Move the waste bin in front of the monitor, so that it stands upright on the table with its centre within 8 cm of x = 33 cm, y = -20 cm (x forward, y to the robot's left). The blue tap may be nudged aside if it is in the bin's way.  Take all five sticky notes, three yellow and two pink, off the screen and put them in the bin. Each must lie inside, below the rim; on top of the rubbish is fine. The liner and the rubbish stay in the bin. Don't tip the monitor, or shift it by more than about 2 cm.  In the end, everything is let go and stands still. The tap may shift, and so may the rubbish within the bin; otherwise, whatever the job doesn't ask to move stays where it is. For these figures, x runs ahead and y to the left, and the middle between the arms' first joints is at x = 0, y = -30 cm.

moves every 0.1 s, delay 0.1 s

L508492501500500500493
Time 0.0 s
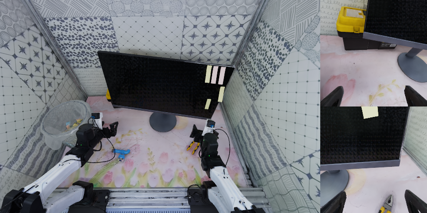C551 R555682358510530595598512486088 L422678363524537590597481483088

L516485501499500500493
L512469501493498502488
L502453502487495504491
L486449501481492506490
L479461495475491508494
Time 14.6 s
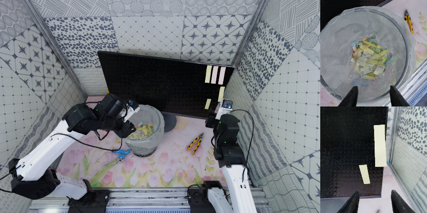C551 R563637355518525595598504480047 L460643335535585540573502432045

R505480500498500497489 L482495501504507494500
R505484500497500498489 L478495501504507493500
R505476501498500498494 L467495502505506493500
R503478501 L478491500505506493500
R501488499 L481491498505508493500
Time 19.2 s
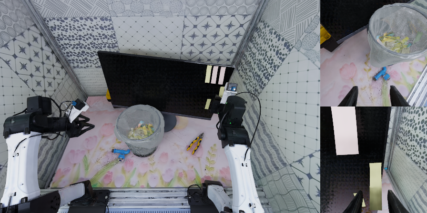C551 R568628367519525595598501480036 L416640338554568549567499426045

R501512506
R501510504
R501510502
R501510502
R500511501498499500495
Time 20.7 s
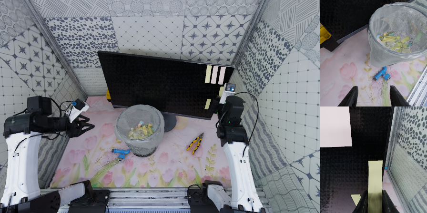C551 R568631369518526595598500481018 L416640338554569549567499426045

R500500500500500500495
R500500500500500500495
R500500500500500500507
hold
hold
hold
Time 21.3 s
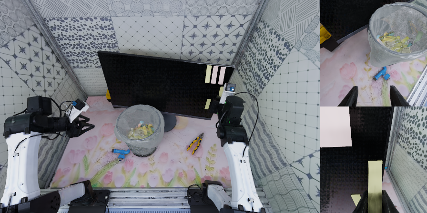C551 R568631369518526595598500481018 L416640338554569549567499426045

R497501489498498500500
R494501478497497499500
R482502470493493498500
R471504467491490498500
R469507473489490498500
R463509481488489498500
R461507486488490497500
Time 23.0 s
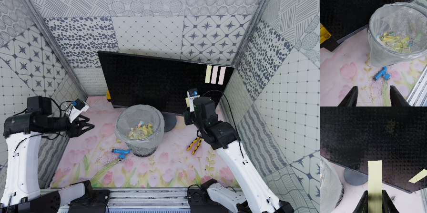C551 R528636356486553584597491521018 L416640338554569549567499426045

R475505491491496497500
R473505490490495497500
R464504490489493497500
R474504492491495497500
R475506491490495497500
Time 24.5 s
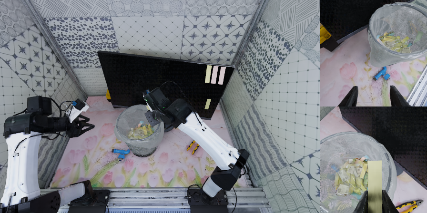C551 R485642351469577555583494555018 L416640338554569549567499426045

R465526489487490494500
R469534489486491493500
R476535489487492493500
R483537491489493494500
R490539493491494494500
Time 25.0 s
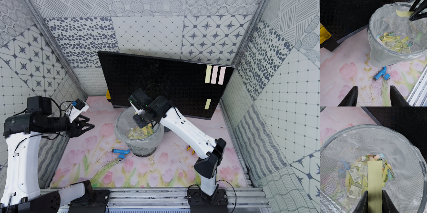C551 R472653350468586540577499564018 L416640338554569549567499426045

R494538494493495494500
R494540497494495495500
R494537500495496496500
R495534501495497496500
R495529501496497496500
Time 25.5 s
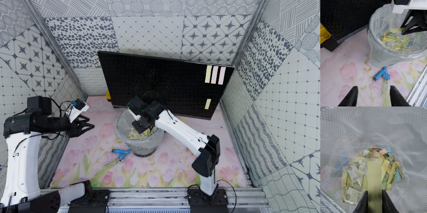C551 R469667349471590532573499568018 L416640338554569549567499426045

R496522501497498497500
R499520500497498497500
R500518500497498497500
R501517499497499497500
R502517499497499496500
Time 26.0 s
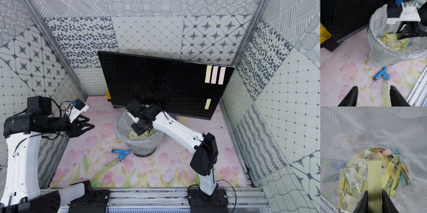C551 R468673349471591530572500570018 L416640338554569549567499426045

R502517499496499496500
R502518499496499496500
R502518499496499496500
R503515498497499496517
R503512498497500497517
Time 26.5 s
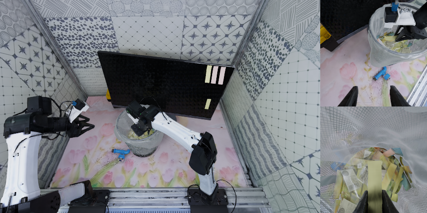C551 R467677350472592529571500570021 L416640338554569549567499426045

R504510498497500497510
R504509498497500497500
R504508497497500497500
R504508497497500497500
R504508497497500497500
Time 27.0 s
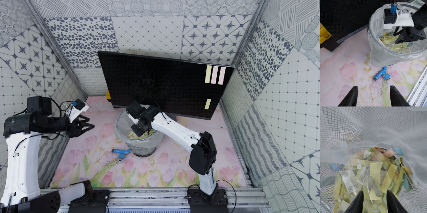C551 R467677350472592528571500571034 L416640338554569549567499426045

R504507497497500497500
R504504497498500497500
R503502498
R501499499
R500498500
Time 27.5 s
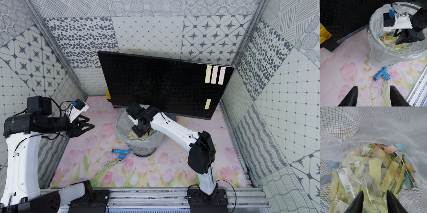C551 R468680349475593526571500571034 L416640338554569549567499426045

R499497501
R499497501
R499497501
R498497501
R498497501
R498497501
R499498501
hold
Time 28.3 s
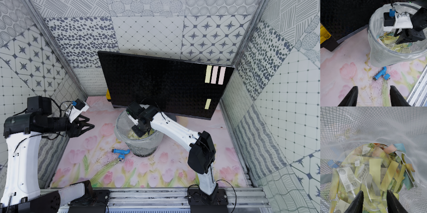C551 R468679349475593526571500571034 L416640338554569549567499426045

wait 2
R500489499501500502500
R501479498503501503500
R504459496505502505500
R507441495506504506500
R512426493508505507500
R516419491510507508500
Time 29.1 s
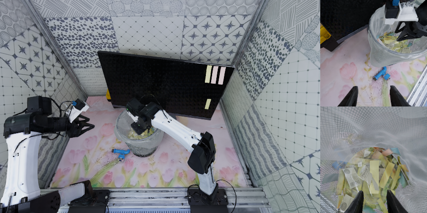C551 R467670350472591529572500570034 L416640338554569549567499426045

R530425489510510507500
R541433490511513505500
R554443495512516504500
R561447500513519504500
R560457504513519504500
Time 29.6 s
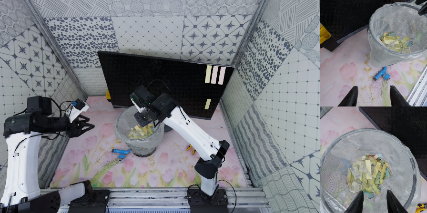C551 R477643348467583545578498562034 L416640338554569549567499426045

R557467506512519503500
R551476506510518502500
R546478508510517502500
R545476509511517503500
R546475508512517503500
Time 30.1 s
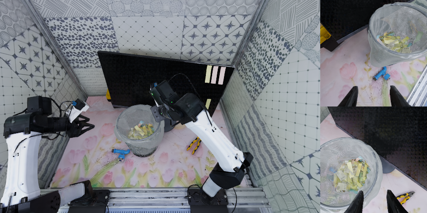C551 R496631350475575561589493545034 L416640338554569549567499426045

R546472507513517504500
R546471507513517505500
R546471508513516505500
R546472508513516505500
R545473508513516504500
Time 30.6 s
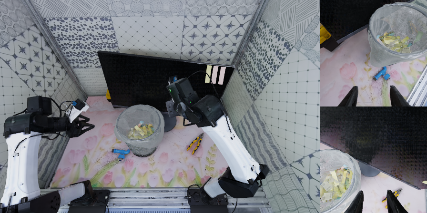C551 R513623353485566574596492526034 L416640338554569549567499426045

R544473507513516504500
R544472507514515504500
R544472507514515503500
R544472507514514503500
R543472508514514503500
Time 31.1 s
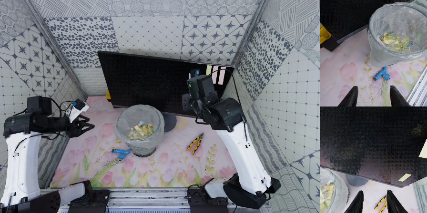C551 R530614356498556583600494506034 L416640338554569549567499426045

R540475509513513503500
R534478508512511503500
R527481507510508502500
R516485505508505502500
R512487505508503502500
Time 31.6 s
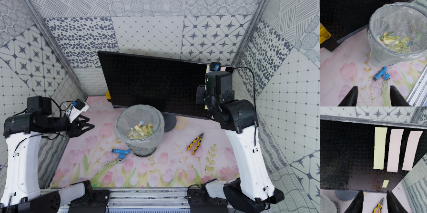C551 R545608359512547588599496489034 L416640338554569549567499426045

R511488505508503502500
R512489506507503502500
R510489504507503502500
R508489504507502502500
R508490504507502502500
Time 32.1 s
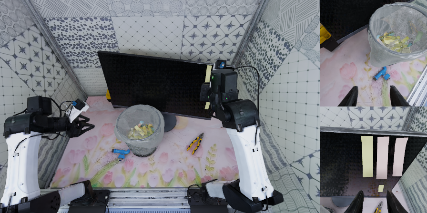C551 R550606362515544589599497484034 L416640338554569549567499426045

R508491504506502502500
R508491503506502502500
R505491502506501502500
R503492501505501501500
R501494500504500501500
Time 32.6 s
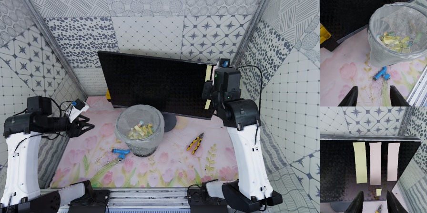C551 R552606363517541589598499482034 L416640338554569549567499426045

R500494499504500501500
R500494499504500501500
R501494499504500501500
R501494499504500501500
R501494498503500501500
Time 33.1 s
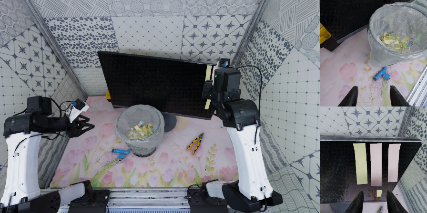C551 R552605364517540590598499482034 L416640338554569549567499426045

R501495498
hold
hold
hold
R501502506
R502504510
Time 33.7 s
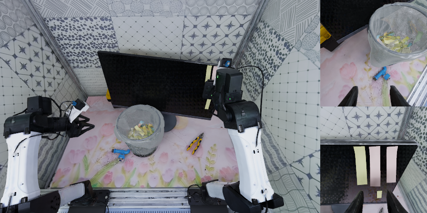C551 R552604363517538591598500482034 L416640338554569549567499426045

R502506513
R500508513499500499500
R499510514
R500510514
R501509514
